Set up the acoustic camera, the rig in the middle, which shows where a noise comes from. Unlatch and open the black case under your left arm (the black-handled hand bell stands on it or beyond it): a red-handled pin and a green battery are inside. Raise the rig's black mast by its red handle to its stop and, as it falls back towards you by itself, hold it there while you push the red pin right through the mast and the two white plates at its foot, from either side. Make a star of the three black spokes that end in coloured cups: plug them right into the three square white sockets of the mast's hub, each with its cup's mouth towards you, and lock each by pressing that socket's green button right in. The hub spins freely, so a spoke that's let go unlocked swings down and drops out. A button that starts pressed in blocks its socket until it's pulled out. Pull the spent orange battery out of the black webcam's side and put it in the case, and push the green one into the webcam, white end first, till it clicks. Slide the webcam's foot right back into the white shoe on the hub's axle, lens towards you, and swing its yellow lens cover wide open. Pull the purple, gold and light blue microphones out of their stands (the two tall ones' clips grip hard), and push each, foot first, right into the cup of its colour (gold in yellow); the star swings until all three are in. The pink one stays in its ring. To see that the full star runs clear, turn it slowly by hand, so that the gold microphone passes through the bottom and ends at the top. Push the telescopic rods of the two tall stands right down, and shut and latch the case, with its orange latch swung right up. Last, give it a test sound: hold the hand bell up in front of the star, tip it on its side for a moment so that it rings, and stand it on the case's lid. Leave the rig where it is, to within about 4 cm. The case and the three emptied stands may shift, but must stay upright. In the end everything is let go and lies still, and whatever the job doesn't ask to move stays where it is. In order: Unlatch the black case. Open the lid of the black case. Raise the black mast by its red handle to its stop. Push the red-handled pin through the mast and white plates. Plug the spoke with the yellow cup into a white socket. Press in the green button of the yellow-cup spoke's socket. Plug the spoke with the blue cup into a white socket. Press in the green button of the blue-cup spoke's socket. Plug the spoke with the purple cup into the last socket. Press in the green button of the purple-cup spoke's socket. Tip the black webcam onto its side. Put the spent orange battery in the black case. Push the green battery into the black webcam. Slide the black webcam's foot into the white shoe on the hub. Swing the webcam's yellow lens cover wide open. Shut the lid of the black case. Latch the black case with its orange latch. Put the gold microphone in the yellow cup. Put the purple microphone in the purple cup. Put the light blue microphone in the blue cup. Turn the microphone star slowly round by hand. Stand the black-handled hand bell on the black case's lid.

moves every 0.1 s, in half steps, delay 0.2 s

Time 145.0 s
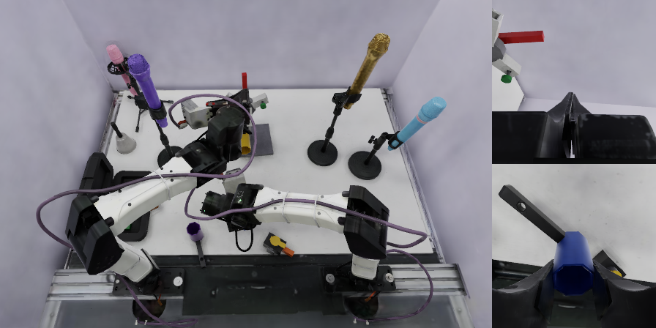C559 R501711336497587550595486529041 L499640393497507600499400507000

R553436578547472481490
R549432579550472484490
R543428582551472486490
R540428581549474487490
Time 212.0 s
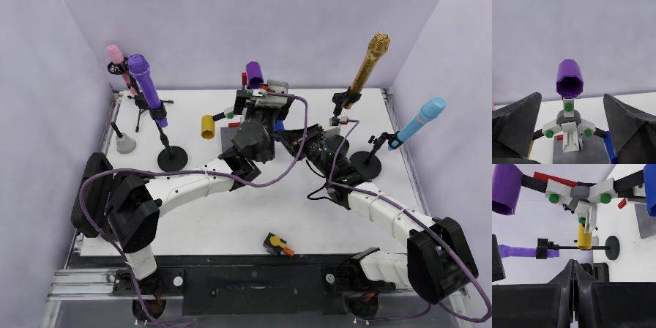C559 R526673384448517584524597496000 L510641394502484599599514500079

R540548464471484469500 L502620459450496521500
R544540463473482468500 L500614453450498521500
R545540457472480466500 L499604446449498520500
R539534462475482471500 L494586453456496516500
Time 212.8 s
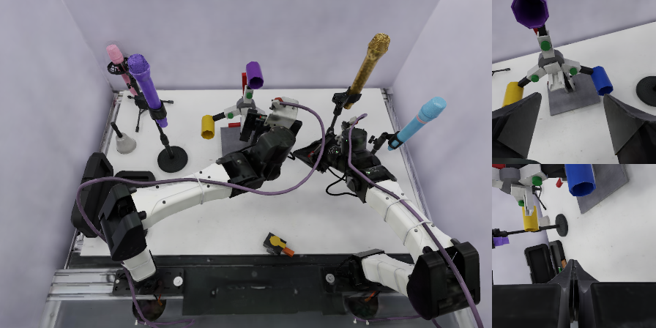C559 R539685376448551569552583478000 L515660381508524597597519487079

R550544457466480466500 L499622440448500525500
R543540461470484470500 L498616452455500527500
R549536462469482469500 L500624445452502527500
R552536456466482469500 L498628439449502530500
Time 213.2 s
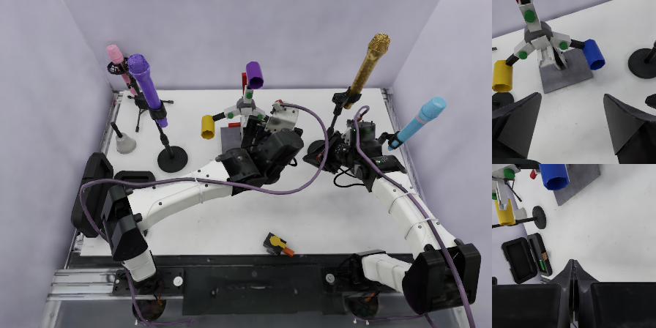C559 R546687374453564560564572474000 L517667373512541590596517480079

R545526467471484472500 L494608450457500526500
R550528463469484469500 L498608444454500526500
R555532456466482466500 L495614439452502527500
R550526463470486470500 L493600448458500525500
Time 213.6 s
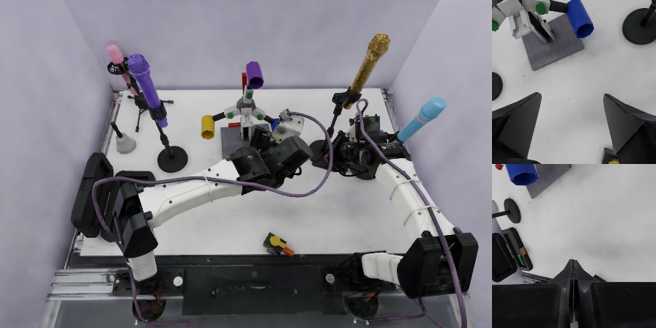C559 R552691371457576549574560471000 L519677367513558580595517473079

R558528464467486467500 L495606441455502527500
R563530457465486464500 L494610437452502527500
R556522464470488470500 L492594447459502526500
R561524461467486467500 L491602440457502526500
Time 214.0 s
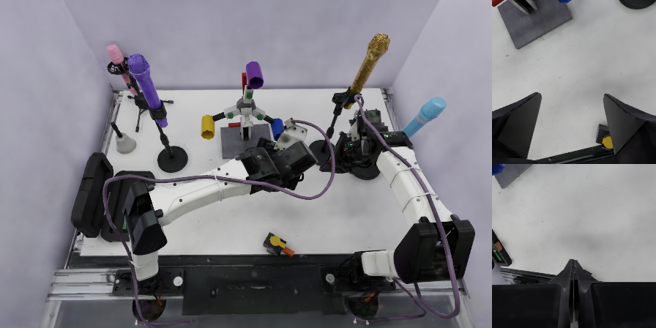C559 R558694369465586537584546471000 L522685360513573567593514467079

R565526456465484464500 L490604435452504527500
R556520461469488469500 L489590447461502525500
R562522458466486466500 L489598441457504526500
R566520455465486464500 L489602434454504529500
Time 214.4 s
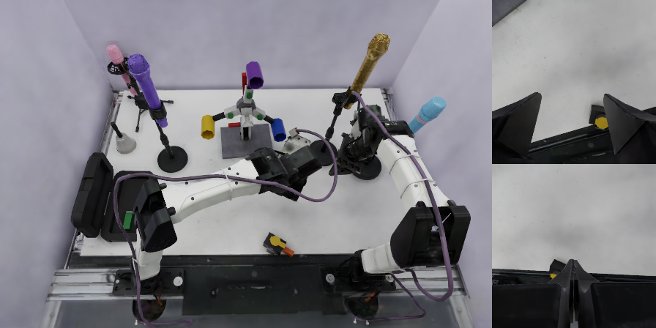C559 R565698367476594526591531472000 L524694352513585552591510461079

R559514461469488469500 L488588442459504526500
R563516457466488466500 L488594437456504529500
R568516453463486463500 L486598431454506529500
R559512458469488469500 L484586440459504526500
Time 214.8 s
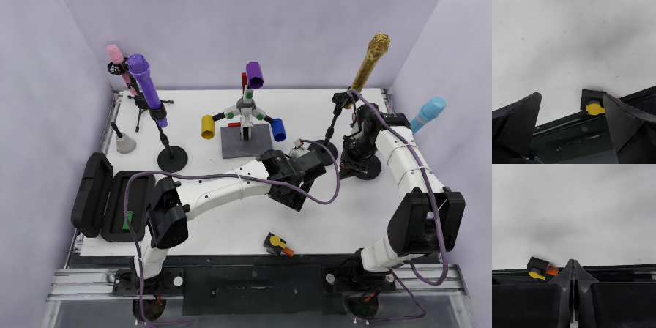C559 R571701364487598515595517475000 L526703345511593536590506456079

R546506464473492478500 L482590439458504528500
R531498469481496487500 L481586440459504526500
R521492472485498492500 L482582442461504528500
R516492476486500493500 L476570453469504526500
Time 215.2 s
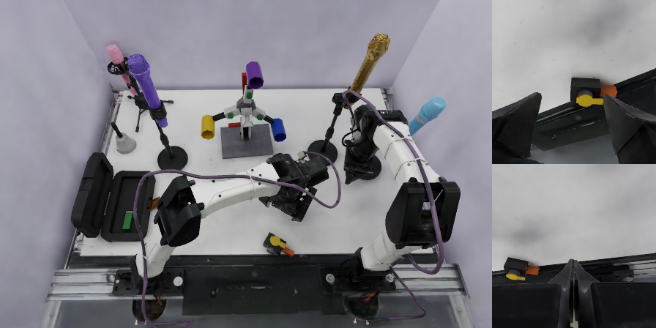C559 R577704362496600506598505479000 L528711339509598518588501453079

R512492477486500493500 L474564457472504526500
R513494478488502495500 L471556459477504525500
R510496478488502495500 L471556462477504525500
R507498481489500496500 L470558465478504527500
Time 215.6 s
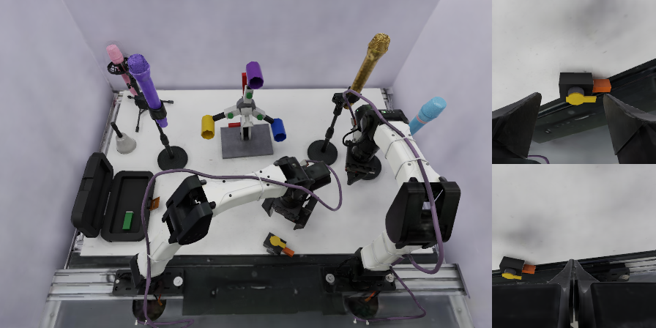C559 R578703362498600505598503480000 L530716334508599507587496451079

R504498486493500498500 L469556466479504525500
R500498494 L469554469481504527500
L467550470482504525500
L467552470482506525500
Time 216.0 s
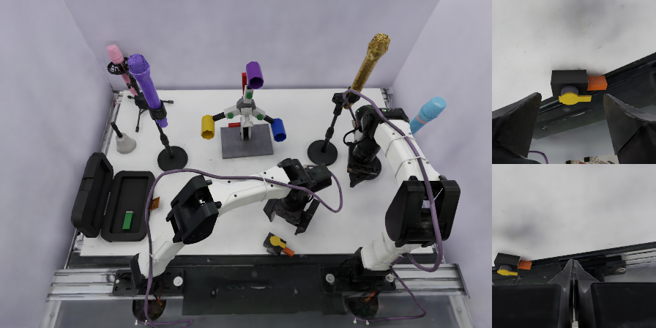C559 R579703359500600500598500479000 L531719331507600500587494451079

L466550472485506526500
L464544476488506526500
L463540478489504525500
L462538483492504525500
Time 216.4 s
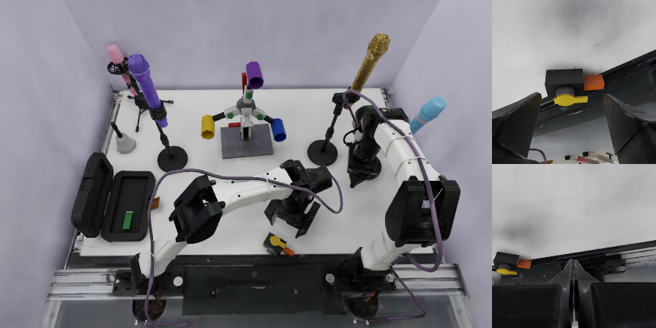C559 R579703359500600500598500479000 L531721330506600495587492451079

L463536484492504525500
L461536485492504525500
L466534487492504522500
L471522490496504517500
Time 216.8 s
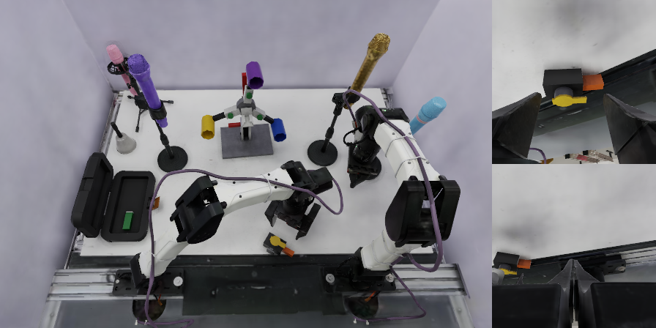C559 R579703359500600500598500479000 L531723329504600494587494451079

L481508496498502510500
L489498499
L493500501
L497500503
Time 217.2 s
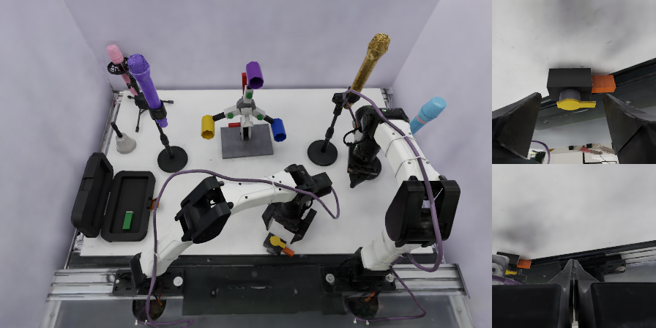C559 R579703359500600500598500479000 L527726327497599491586498450079

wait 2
L498516501
L499528498
L497538497
L503536500
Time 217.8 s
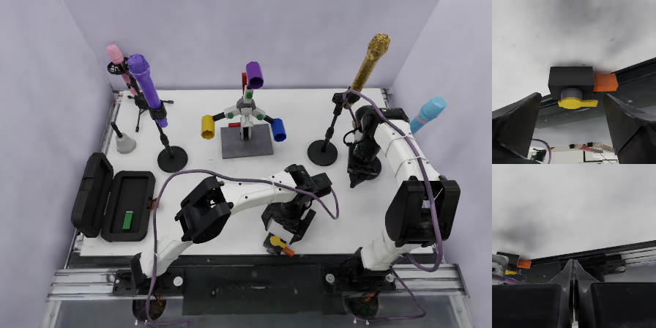C559 R579703359500600500598500479000 L526727326494599490586500449079

L510526502503500495500
L513522502503500495500
L513522502503500495500
L508524501
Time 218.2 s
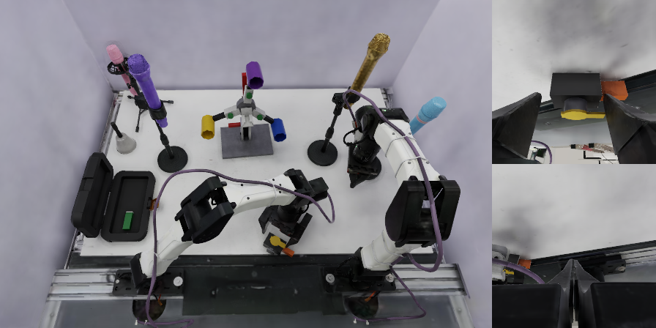C559 R579703359500600500598500479000 L525731326494599489586500449079

L507530502
L504534502
L504528502
L505520503
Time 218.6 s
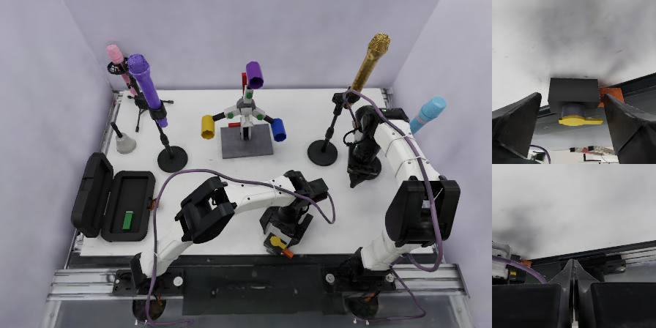C559 R579703359500600500598500479000 L525733326495599489586499449079

L507516502
L505514503
L504514502
L503514500
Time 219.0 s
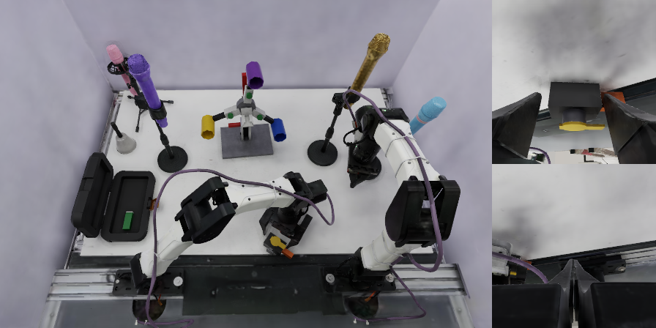C559 R579703359500600500598500479000 L526734326496599490586498449079

L503514500
L500510500
L501506502
hold
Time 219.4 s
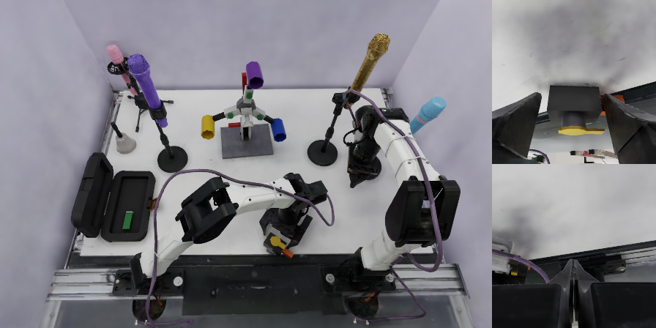C559 R579703359500600500598500479000 L526735326496599490586499449079

hold
hold
hold
L500498500500498500460
L500498500500498500460
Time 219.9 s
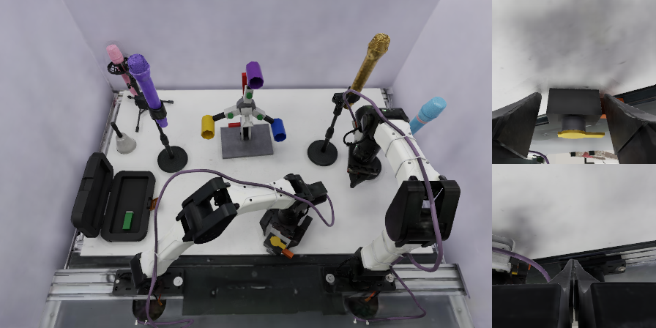C559 R579703359500600500598500479000 L526736326496599491586499449079

L500498500500498500460
L500498500500500500460
L500498500500500500460
L500498500500500500460
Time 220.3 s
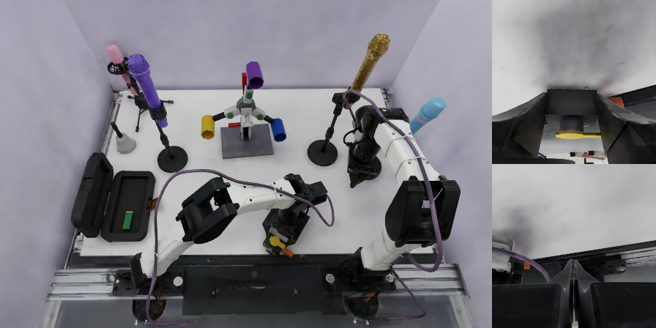C559 R579703359500600500598500479000 L526736326496599491586499449060

L500470500
L500442500
L506424500505506490490
L512410498506512479490
L515418496511520467490
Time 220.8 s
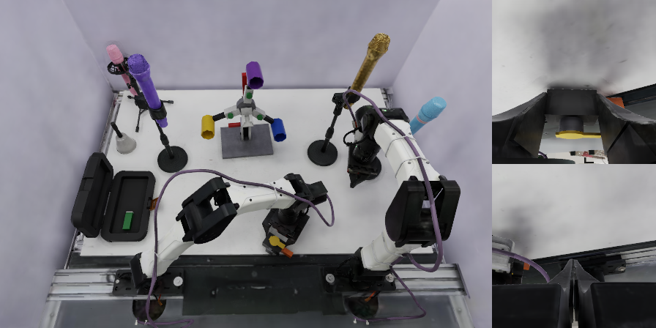C559 R579703359500600500598500479000 L526734326495599491586499449060

L519422495515528456490
L527432495519534448490
L538444499519536442490
L549452503521538441490
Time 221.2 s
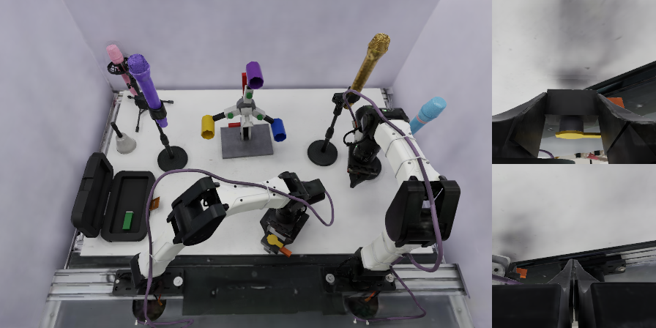C559 R579703359500600500598500479000 L524728325504600495582494443060

L555452503519538439490
L559448502520540436490
L564444501519540432490
L565440503519540432490
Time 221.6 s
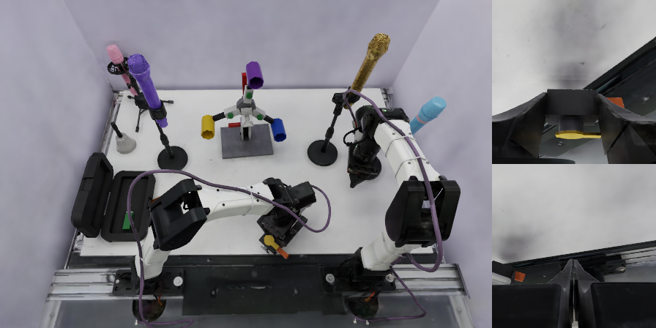C559 R579703359500600500598500479000 L525728325521598500571485431060

L568436506520542431490
L571434513520542431490
L571432516522542429490
L572430520522542429490
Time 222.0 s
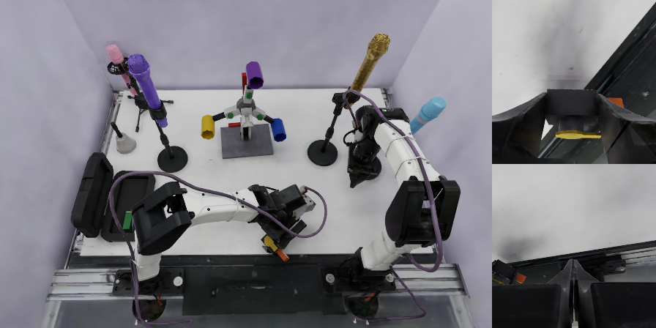C559 R579703359500600500598500479000 L528727323541591501555476420060

L570426527522540427490
L570422533522540427490
L570418533523542425490
L571414532525542424490
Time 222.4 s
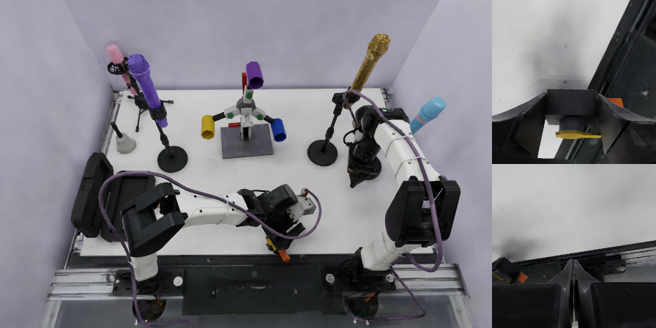C559 R579703359500600500598500479000 L531727325558581498538471412060

L570412530528544424490
L566412528528544424490
L566412528529544426490
L563416528529544426490
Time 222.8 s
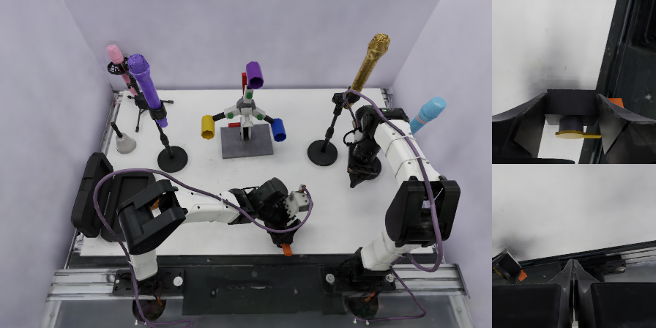C559 R579703359500600500598500479000 L536725329574567493518469407060

L559426523529546429490
L552436521527546430490
L547438518527546433490
L542436522528546431490
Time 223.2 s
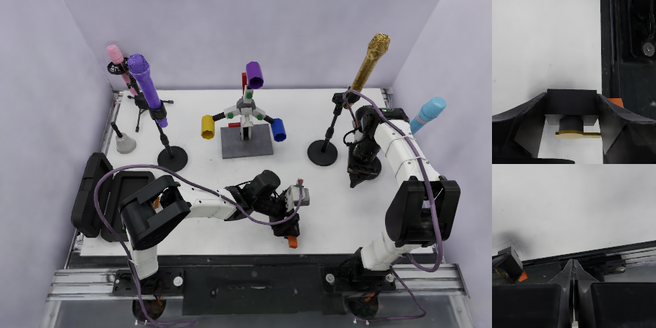C559 R579703359500600500598500479000 L541721333587548485498474403060

L538434523530546430490
L527442529528540437490
L519446531527534446490
L516444531527528451490
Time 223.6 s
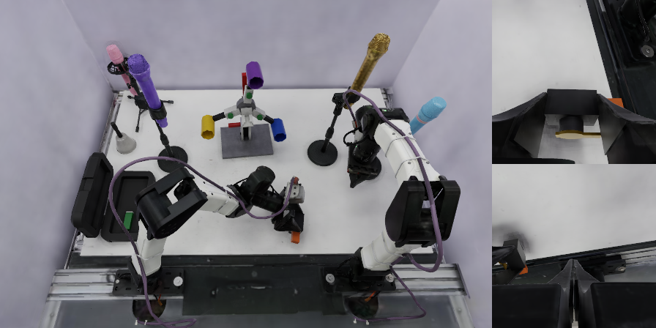C559 R579703359500600500598500479000 L544723337592530474480480404060

L515440530526524457490
L513444525526520462490
L512448524524518467490
L511450522523518468490
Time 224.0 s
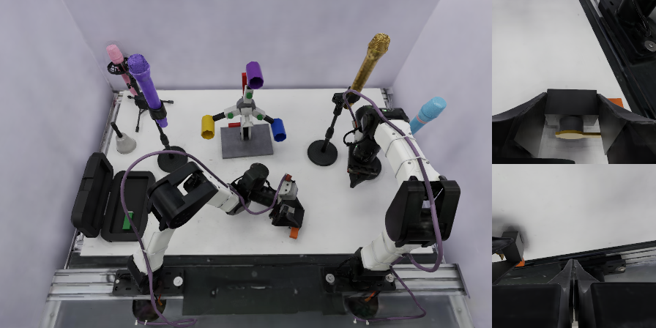C559 R579703359500600500598500479000 L544723340593521469472485405060

L511454525521516469490
L508458525521516472490
L507458520519514473490
L509456516519512476490
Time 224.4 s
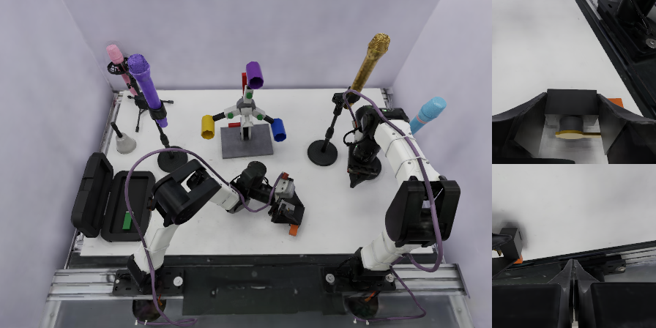C559 R579703359500600500598500479000 L544724342593517466468489406060

L510456512519510479490
L511456509517510480490
L510456512516510481490
L510456512516510481490
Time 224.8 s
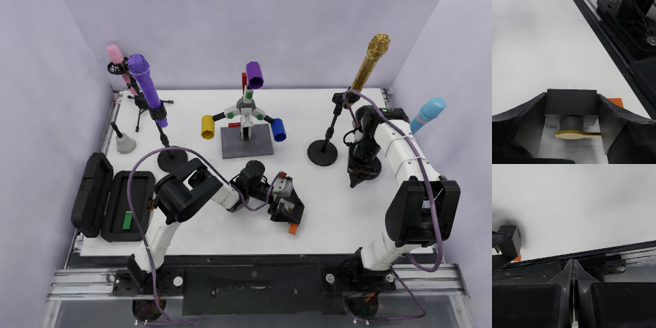C559 R579703359500600500598500479000 L544724343593515465467490406060

L509460511514508483490
L504474507511504488490
L501488502506502495490
L500496500
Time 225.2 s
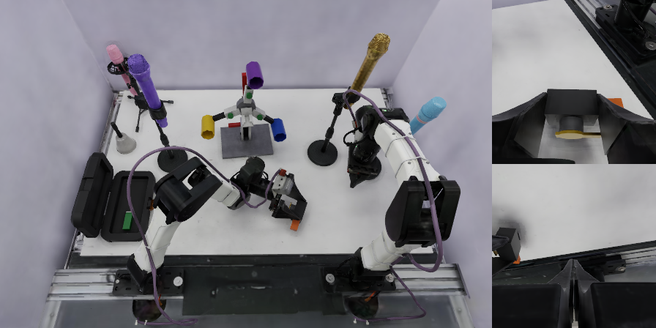C559 R579703359500600500598500479000 L545719345592510463463498407060

hold
hold
hold
L501508502
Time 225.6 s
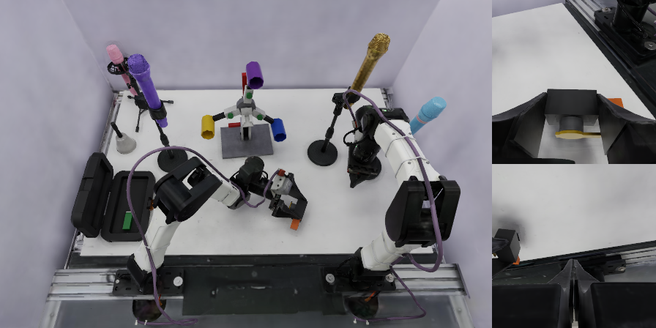C559 R579703359500600500598500479000 L545718344592510462462500408060

L500514503496498501490
L500520503494498502490
L500520503494498502490
L500524503493498504490
L500522506491496502490
L500524506491496502490
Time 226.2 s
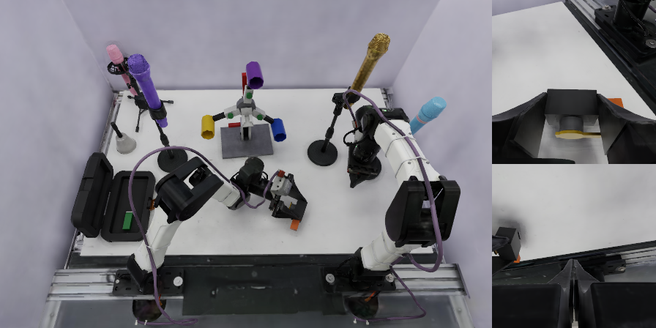C559 R579703359500600500598500479000 L545720344592510462462500408060

L500522506491496502490
L500516506493498504490
L501508504494498502490
L501504504494498502490
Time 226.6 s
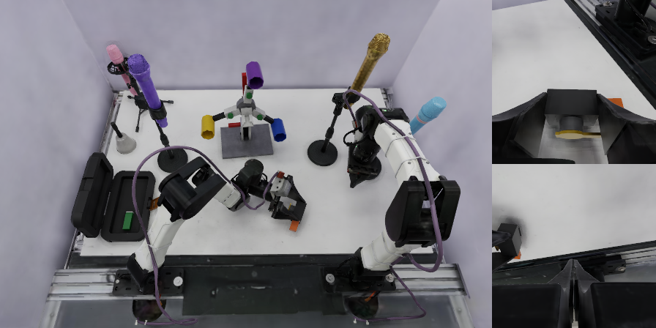C559 R579703359500600500598500479000 L545723345592510462462498407060

L500508503494498502490
L498508501494498502490
L498508501494498502490
L498506501
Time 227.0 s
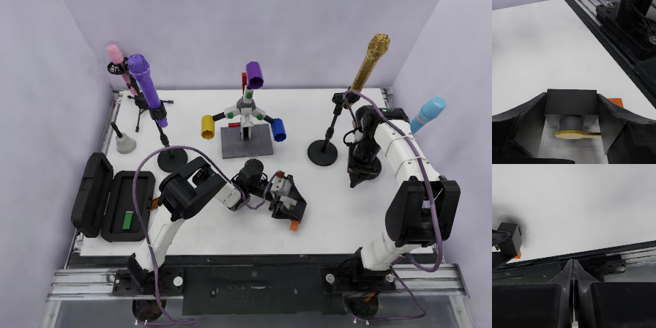C559 R579703359500600500598500479000 L545723345592509462462498407060

hold
hold
hold
hold
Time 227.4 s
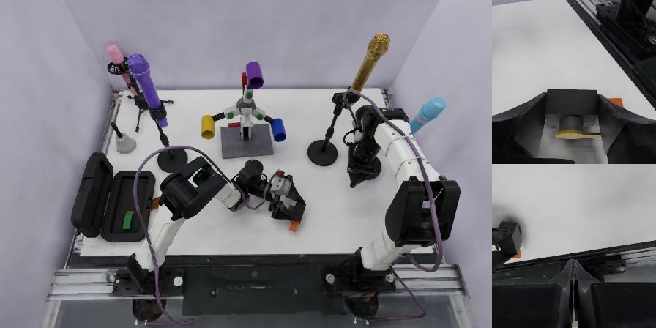C559 R579703359500600500598500479000 L545723345592509462463496407060

hold
R500502500500500500540 L501502502500500500520
R500500500500500500540 L501502502500500500520
R500502500500500500540 L500500500500500500519
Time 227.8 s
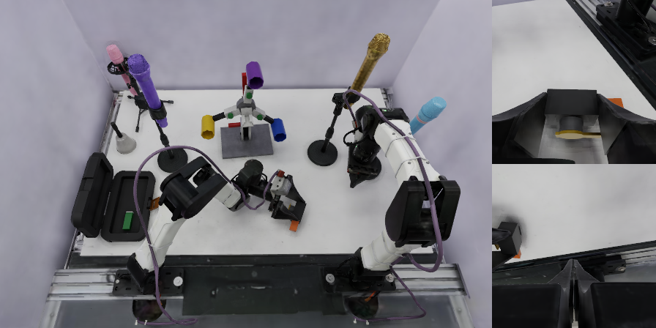C559 R579703359500600500598500479006 L545723345592509463463496407060

R500500500500500500519 L499504498
R500502500500500500515 L497508497
R500502500500500500508 L497508497
L497508497
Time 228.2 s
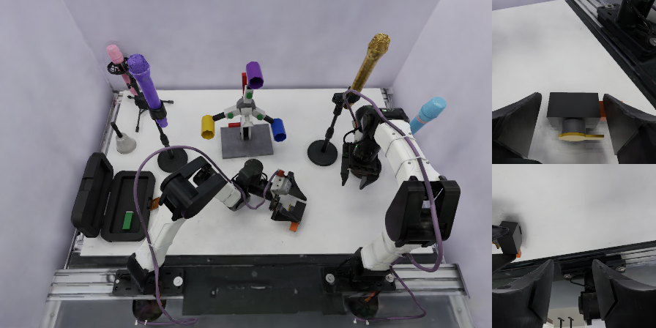C559 R579703359500600500598500479056 L545722346592508463463497407079

L497508497
L497508497
R490494495500508497500 L472500508
R481488493500516494500 L445494518
R477482491502522493500 L420482523497494505500
R474478491504526492500 L408466518497490505500
R479480491501524492500 L427446507503492500500
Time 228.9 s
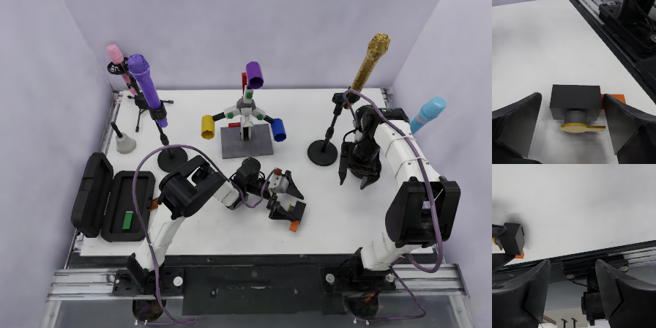C559 R577702359500600502597500475056 L540725349593510465466493406079

R475480489499528493500 L441424498508482501500
R471482490496530493500 L444424492507472505500
R464480491496534493500 L452440483503460510500
R459478492496534493500 L465448490502452512500
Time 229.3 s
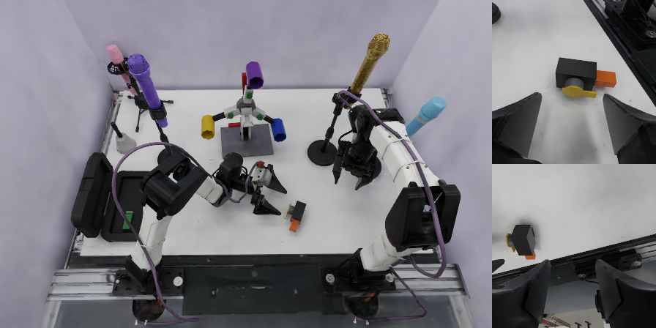C559 R573701358502600502594499465056 L528719350596512474475489404079

R458480494496536493500 L487470488502446514500
R458484491494536492500 L497490481496444517500
R455492493492534494500 L508498472494444518500
R452500496488532495500 L508496475493440516500
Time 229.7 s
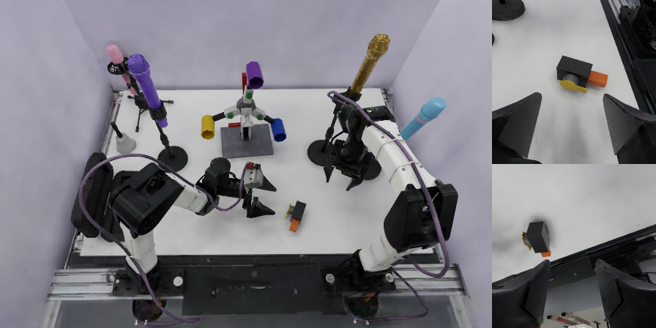C559 R566698358503600502588498452056 L524713347598519496497490401079

R454520502484518500500 L504492483494436515500
R458536509481506503500 L501492486494434515500
R459546511481494508500 L498494488494434515500
R458550515482488513500 L494496490494432515500
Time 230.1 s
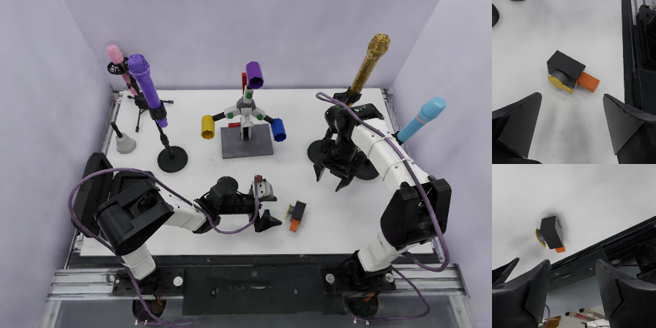C559 R560700358504600497583495445056 L527713340595528517521488403079

R455550517484482516500 L490498488496432517500
R453552516484478519500 L487496488496430517500
R453554513484476519500 L489490491497430515500
R454556510483476520500 L493478495499430511500
